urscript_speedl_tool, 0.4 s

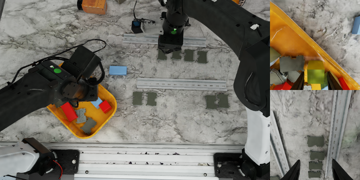R 67 634 358, -11 99 2, 9 -1 100, 54. L -191 673 210, -2 98 21, 100 1 3, 39. Camera 712, -5 95 30, 100 5 0

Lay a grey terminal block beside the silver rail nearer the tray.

speedl(in_tool([0.000, 0.000, 0.000, 0.00, 0.00, 0.00]), a=5) # right
rq_move(105) # right
speedl(in_tool([0.037, -0.042, -0.062, -0.10, -0.20, 0.21]), a=5) # left
rq_move(132) # left
